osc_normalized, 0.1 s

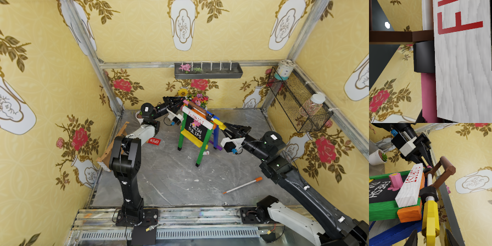R 274 -111 370, 71 71 2, 23 -26 94, 29. L 458 71 373, 31 -91 27, 27 -19 -94, 16. Camera -140 64 889, 65 0 -76, -1 -100 -1

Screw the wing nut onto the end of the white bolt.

[0.000, 0.000, 0.000, 0.000, 0.000, 0.000, 0.52, 0.000, 0.000, 0.000, 0.000, 0.000, 0.000, 0.70]
